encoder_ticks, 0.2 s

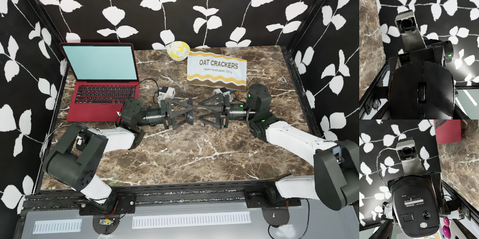R joints 21 78 35 29 -62 91, 262 -47 210, 12 99 -11, -26 -8 -96, 66. L joints -28 94 34 68 59 -97, 258 0 211, 5 -100 7, 2 7 100, 61. Camera -97 47 858, 46 -2 -89, -4 -100 0
2283,2937,2450,2375,1341,3083,66,1725,3123,2431,2826,2715,941,61

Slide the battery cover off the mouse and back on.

2272,2907,2441,2346,1261,3056,66,1726,3121,2433,2820,2701,941,51
